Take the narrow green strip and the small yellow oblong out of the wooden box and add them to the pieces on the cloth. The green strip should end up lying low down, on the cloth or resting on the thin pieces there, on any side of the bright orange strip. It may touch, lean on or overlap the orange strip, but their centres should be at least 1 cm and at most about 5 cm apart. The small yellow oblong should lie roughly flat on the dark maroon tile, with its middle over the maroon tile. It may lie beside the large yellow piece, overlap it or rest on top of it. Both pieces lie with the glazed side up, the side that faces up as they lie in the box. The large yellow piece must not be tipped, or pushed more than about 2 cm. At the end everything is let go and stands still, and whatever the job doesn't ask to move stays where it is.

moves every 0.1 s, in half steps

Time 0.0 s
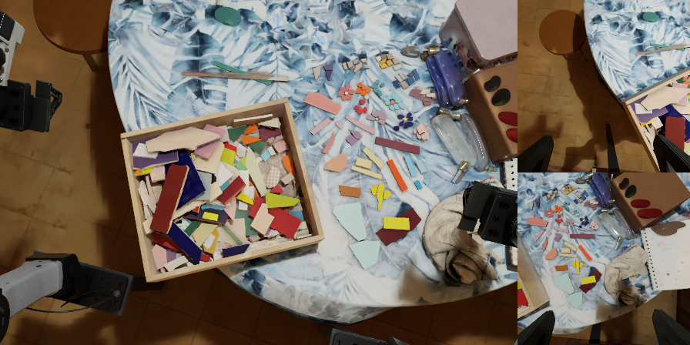C577 R590671275512586549597501475092 L417670320512585552597501477092

R479508498499494498460
R459516497497488497460
R436522494496482495460
R426518492499482492465
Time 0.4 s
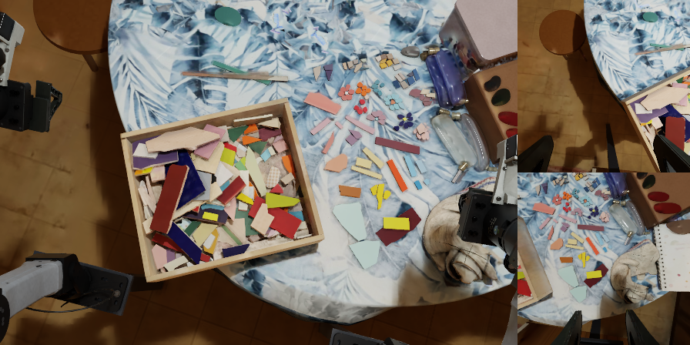C577 R584675275507589546598501483042 L417670320512585552597501477092

R428514491500484491477
R430516490500486491494
R430520492500486491500
R430522492500486491500
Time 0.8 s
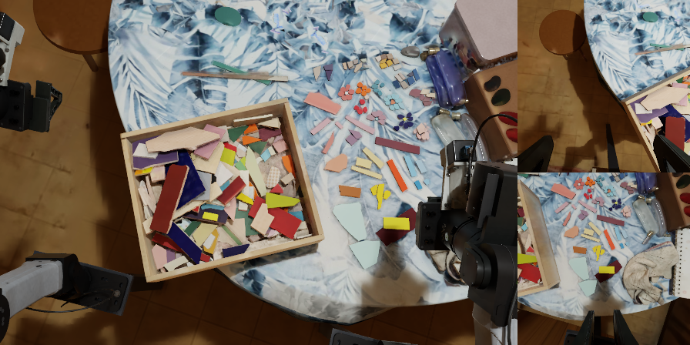C577 R569680274504590544600496499019 L417670320512585552597501477092

R432522491499488492500
R433520493499488492500
R434520495501488493500
R432522496501488493500
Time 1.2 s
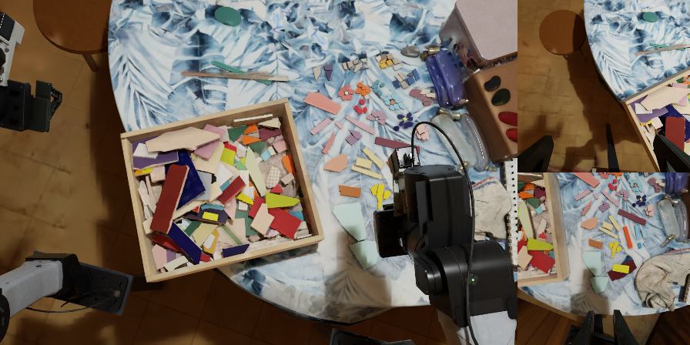C577 R556685273502591540599492513019 L417670320512585552597501477092

R431524494499488494500
R432522496499488494500
R432526500499488494500
R430532501497488493500
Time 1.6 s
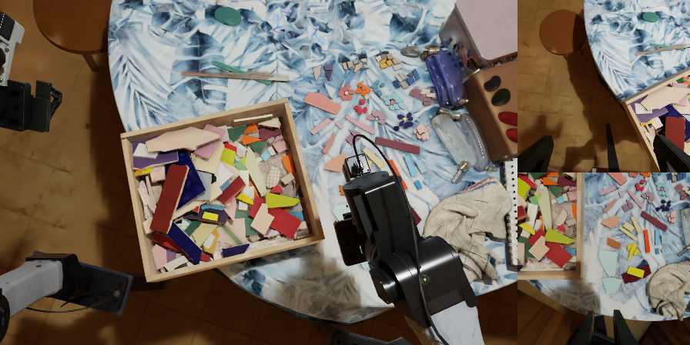C577 R543689272500592539596489526019 L417670320512585552597501477092

R432532500497488493500
R430532501497486493500
R428530500497486493500
R428530500497486493500
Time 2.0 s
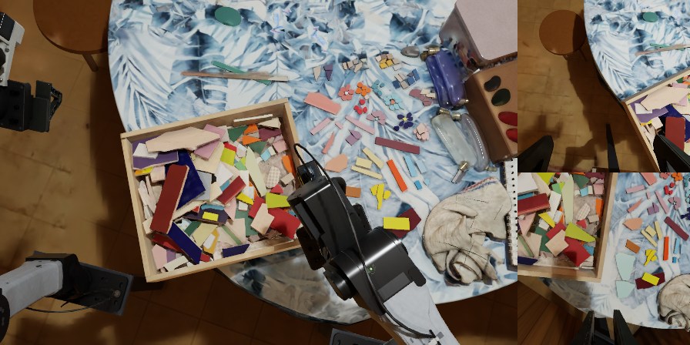C577 R530694271500594534592487538019 L417670320512585552597501477092

R426530501498484495500
R422526502498484496500
R422522502500484496500
R421520505501484497500
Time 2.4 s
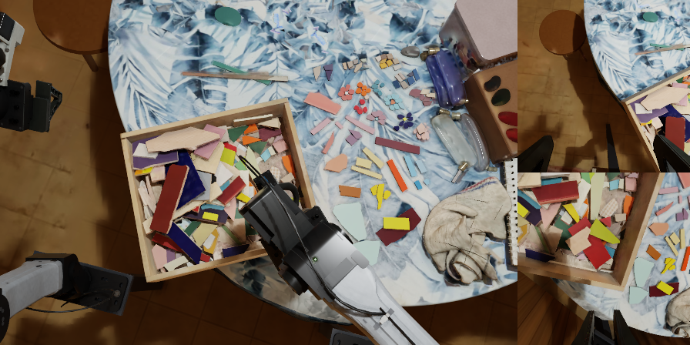C577 R518702269501596529586485549019 L417670320512585552597501477092

R416516509502482499500
R419514510502482499500
R421524510502482499500
R423534509500480500500
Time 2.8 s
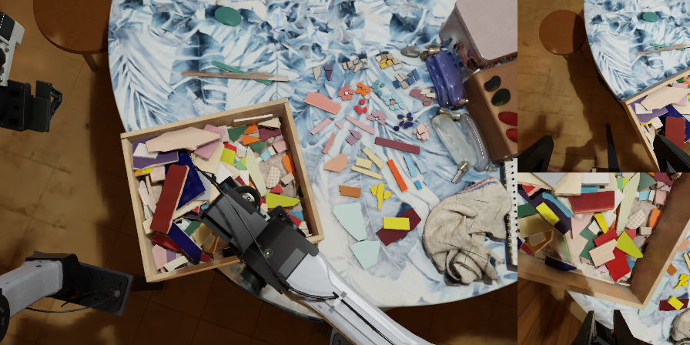C577 R508707270501596526580484557019 L417670320512585552597501477092

R425538508500478500500
R436542509500482500500
R444542508502488504500
R455538507502492504500
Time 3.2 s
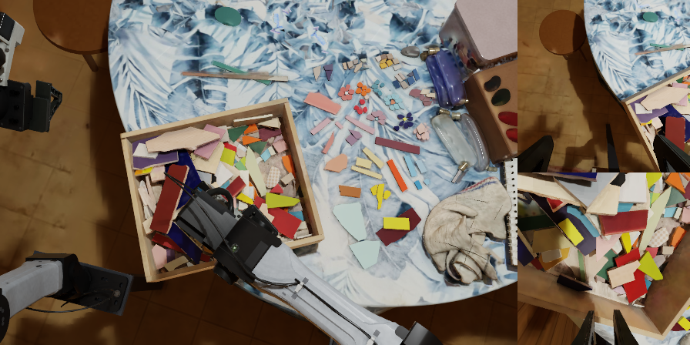C577 R498716272499597526575483564019 L417670320512585552597501477092

R466536502499494503500
R477536497
R483534497
R487530495
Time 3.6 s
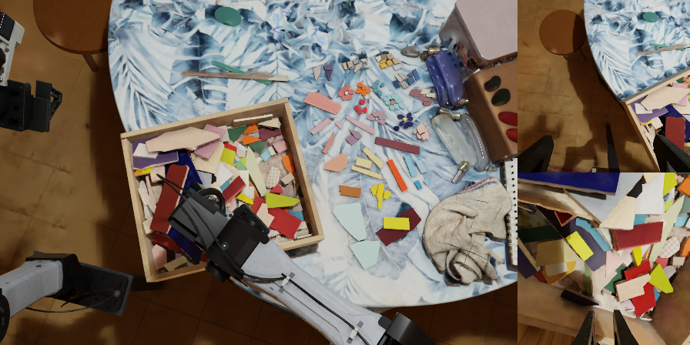C577 R495721273498597526574484565019 L417670320512585552597501477092

R489528494
R489526494
R489526496
R489526496
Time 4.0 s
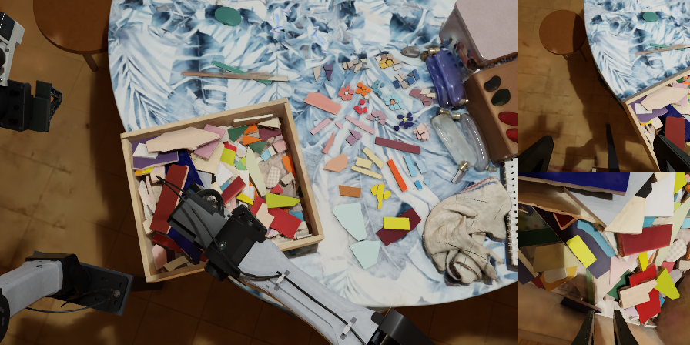C577 R494724273498596526574484565019 L417670320512585552597501477092

R491524495
R493518494
R493514494
R493510494
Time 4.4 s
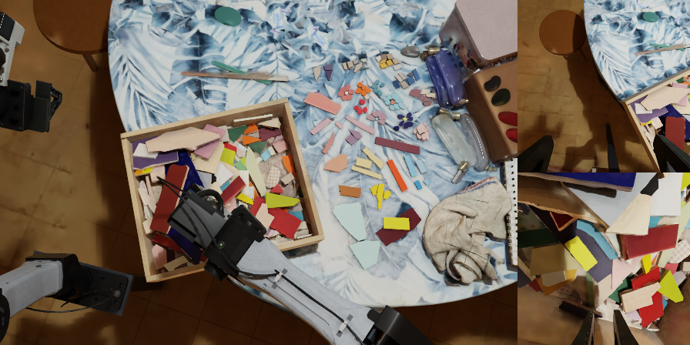C577 R494725273499597526574483565019 L417670320512585552597501477092

R493510494
R492510493
R492510493
R493508494
R497504497
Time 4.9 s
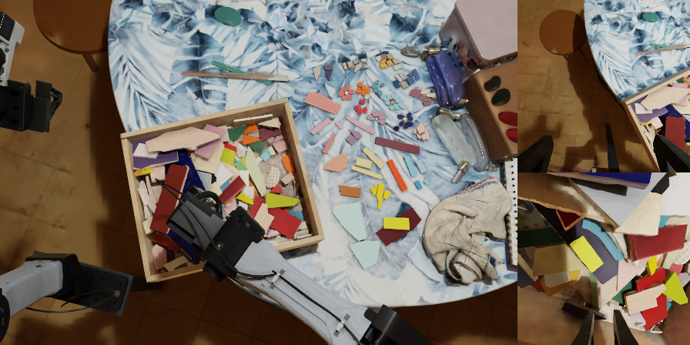C577 R493726272498597525573484566019 L417670320512585552597501477092

hold
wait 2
R498506501
R496512502
R496516502501502497500
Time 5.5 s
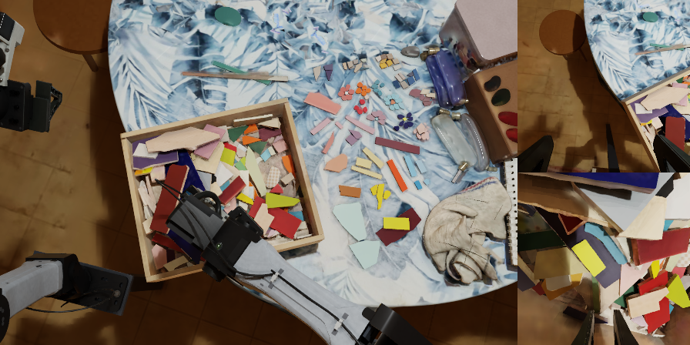C577 R492727272498597525573484566019 L417670320512585552597501477092

R496518502
R495516502
R497512503
R500512504502506499500
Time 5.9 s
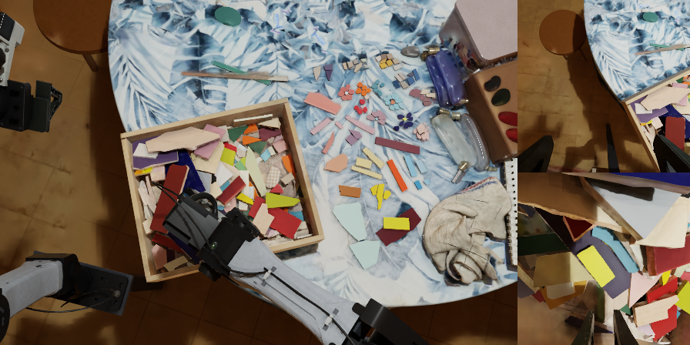C577 R491730272498597525573484567019 L417670320512585552597501477092

R500514504502506499500
R500516504502506499500
R500518504502506499500
R502514504502506499500
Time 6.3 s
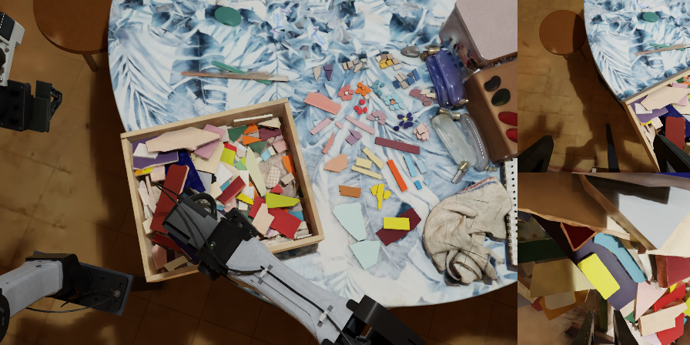C577 R490733273498597525573485566019 L417670320512585552597501477092

R502514504
R502516505
R502518505
R503518503
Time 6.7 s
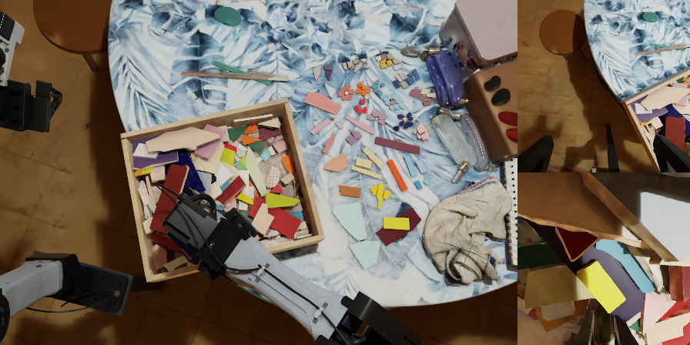C577 R490735273498597525574485566019 L417670320512585552597501477092

R504510505
R500500500500500500500
hold
R500498500
hold
R500498500500500500488
R500498500500500500488
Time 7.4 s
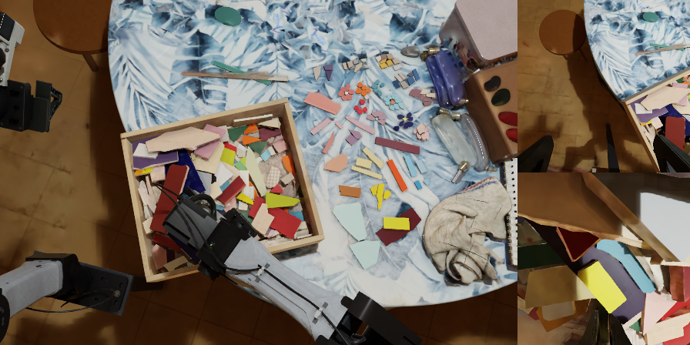C577 R490735273497597525574485566010 L417670320512585552597501477092

R500498500500500500495
hold
hold
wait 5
R499496503501484497500
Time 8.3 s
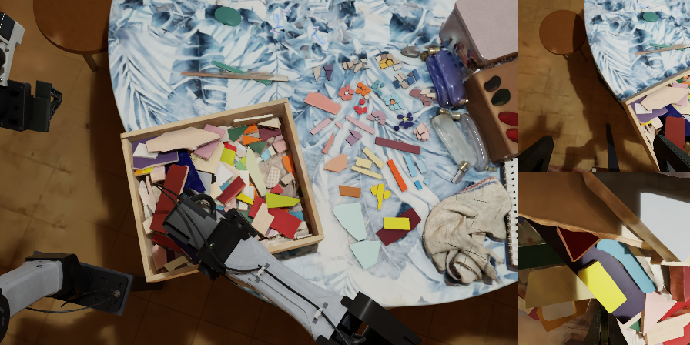C577 R490735273497597525573485566008 L417670320512585552597501477092

R498492505500466496500
R498490505500452496500
R497486508500446496500
R496482506500442496500
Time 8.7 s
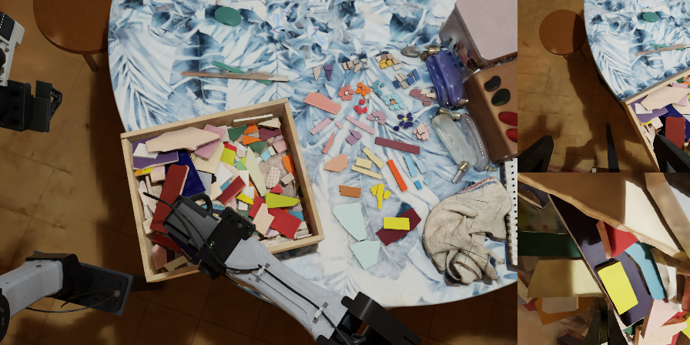C577 R490735273497597525557482580008 L417670320512585552597501477092

R494478507501442497500
R493466508500452500500
R493452508501462502500
R491428509502476505500
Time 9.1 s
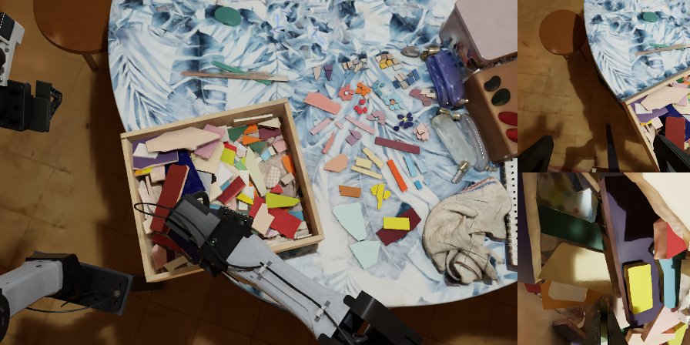C577 R490734273496598520536483592008 L417670320512585552597501477092

R487406515506486508500
R502378523508500512500
R513356534508510514500
R538372544511518515500
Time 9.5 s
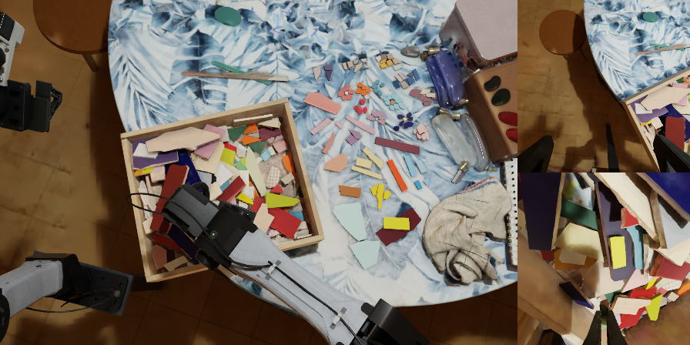C577 R492721274498598518535484592007 L417670320512585552597501477092

R553404549512522517500
R563434542508522512500
R570456538504520509500
R575470534503520507500
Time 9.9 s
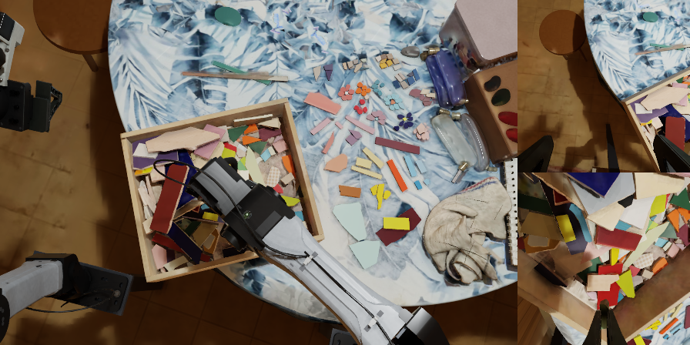C577 R503713281497598520547483587007 L417670320512585552597501477092

R578478531503518507500
R579482530502518505500
R579484530503516507500
R575486530503516507500
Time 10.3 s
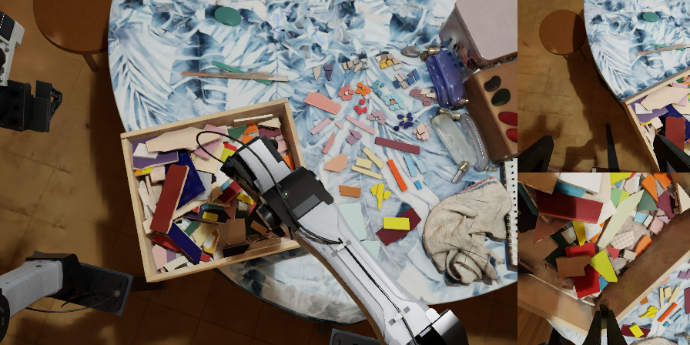C577 R514713286498598520556485582007 L417670320512585552597501477092

R577486529503516507500
R578484531505516506500
R575484530505516506500
R578484531504516505500
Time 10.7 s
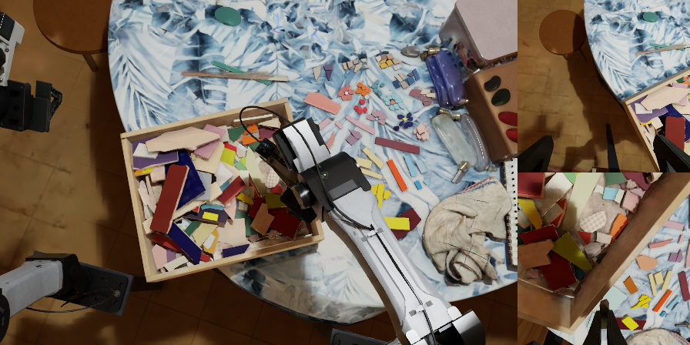C577 R529714291500598519566486574007 L417670320512585552597501477092

R578486531504516505500
R575486530504516505500
R575488530504516505500
R577490533504516505500
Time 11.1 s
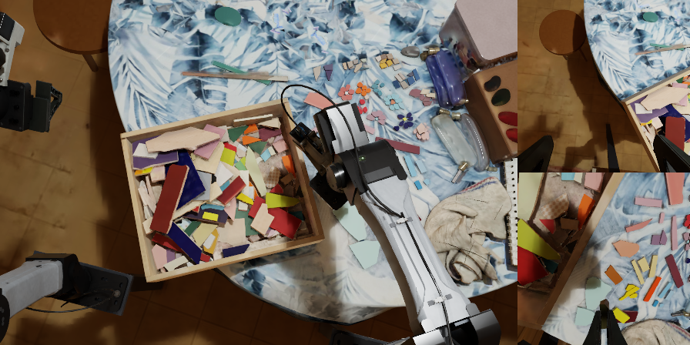C577 R542714295501598518573487567007 L417670320512585552597501477092

R573490535504514505500
R575492539504514505500
R573494544504516505500
R571496545504516505500
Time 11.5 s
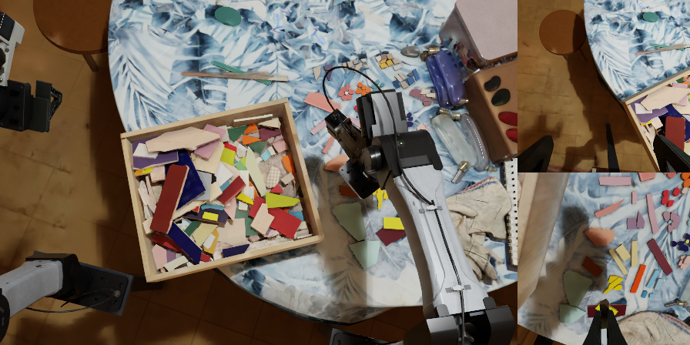C577 R555714299502599517580488559007 L417670320512585552597501477092

R571502545503516503500
R573508546503516503500
R571512545505516502500
R567526542505516502500
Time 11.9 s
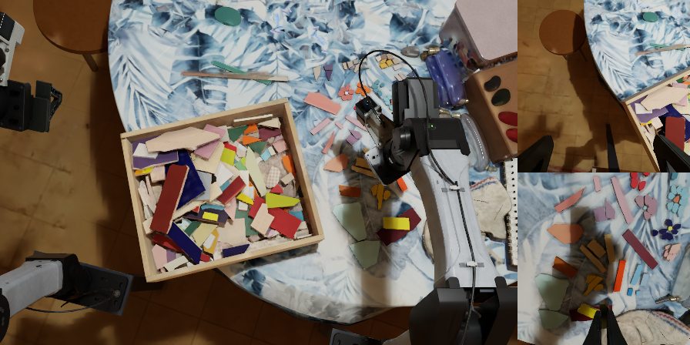C577 R567718304504599516586489550007 L417670320512585552597501477092

R561536538505518502500
R557542533503518503500
R546550525502514504500
R536554517502512504500
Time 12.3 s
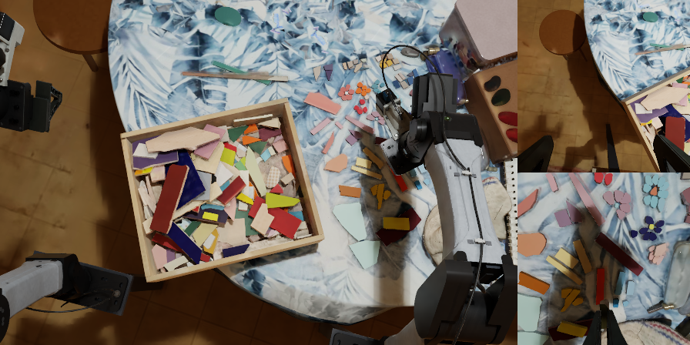C577 R575725310505598518590488543007 L417670320512585552597501477092

R526554508499510503500
R522552499495508504500
R520544500497508503500
R517536499497506503500
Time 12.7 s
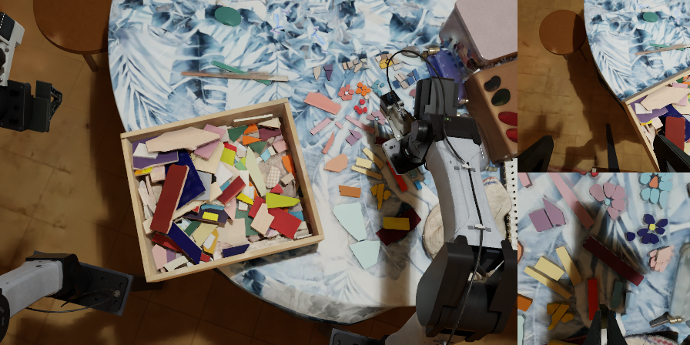C577 R578732311505598517591488540007 L417670320512585552597501477092

R512530497
R510528498
R509528496
R510528498
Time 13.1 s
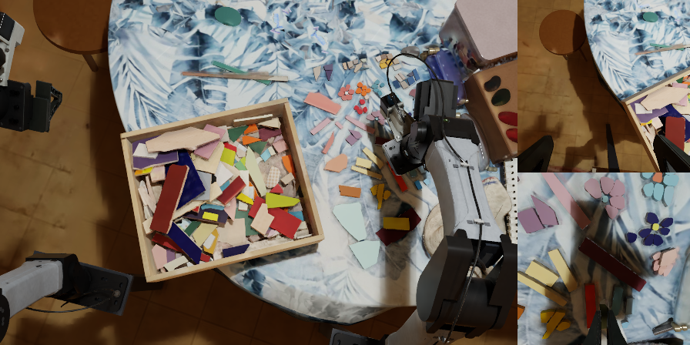C577 R579735311505598517591489540007 L417670320512585552597501477092

R509528496
R509524496
R508518494
R509512496
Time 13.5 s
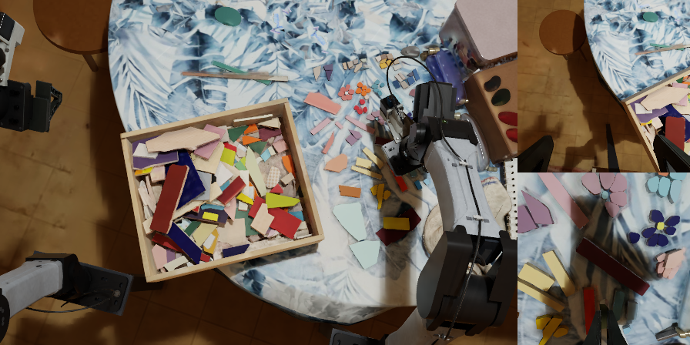C577 R579738311505598517591489539007 L417670320512585552597501477092

R507510497
R507510497
R505510496
R502506499
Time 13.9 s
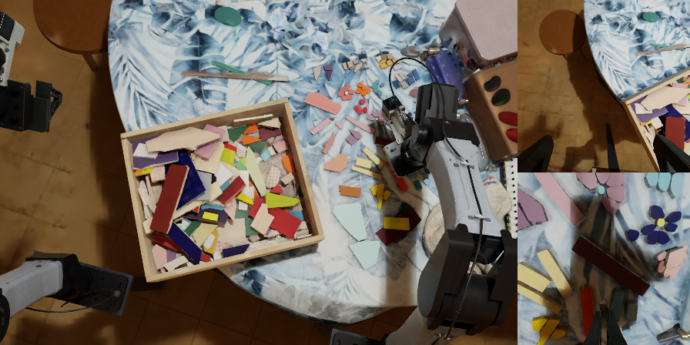C577 R580739311504599516592490539007 L417670320512585552597501477092

hold
hold
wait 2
R503504501
R504510500500502500500
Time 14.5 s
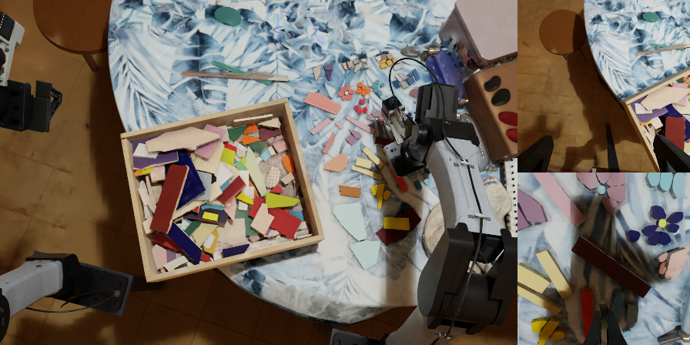C577 R580739311504599517592490539007 L417670320512585552597501477092

R503516497496502500500
R501522493494502501500
R502522495494502501500
R502518495
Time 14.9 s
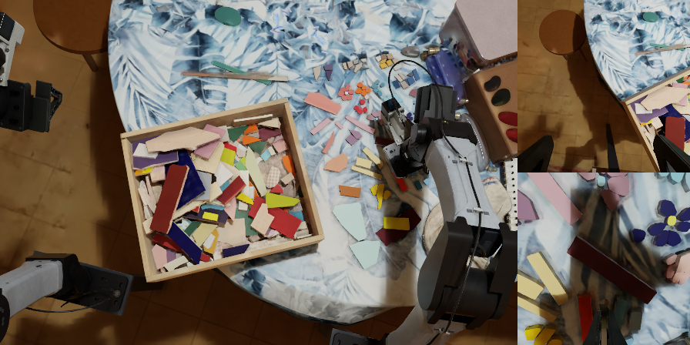C577 R580742311504599514592491538007 L417670320512585552597501477092

R503516497496502500500
R504522494494502501500
R504526494494502501500
R500500500500500500500
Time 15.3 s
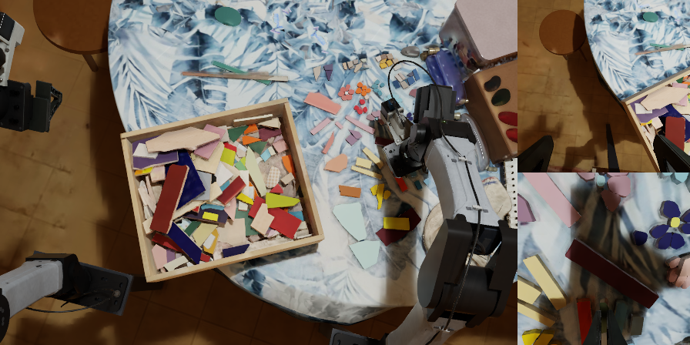C577 R580743311503599514592491538007 L417670320512585552597501477092

R500500500
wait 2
R501504497
R500510496496502502500
R500516496
R499520494494502501500
R499526494492502501500
R500500500500500500500
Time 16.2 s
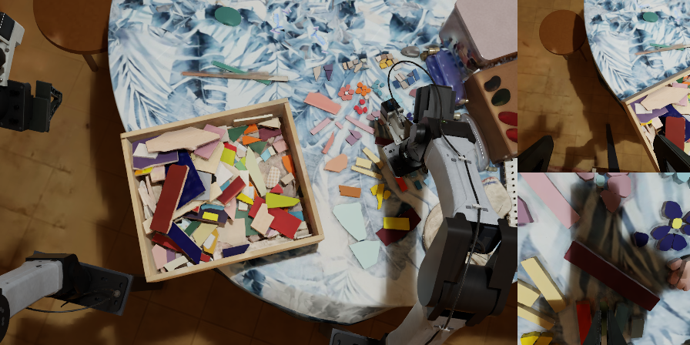C577 R580744311503599514592492538007 L417670320512585552597501477092

R500500500
hold
hold
R500500500500500500507
R500496500500500500507
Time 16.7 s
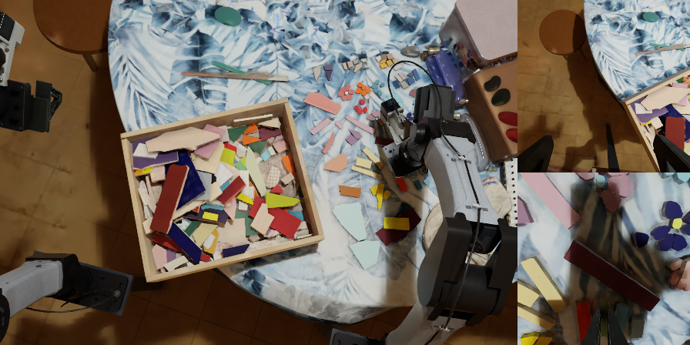C577 R580744311503599514592492538010 L417670320512585552597501477092

R500496500500500500505
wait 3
R501484502504500498500
R501470506508500499500
R503448512514500496500
R505424515520500495500
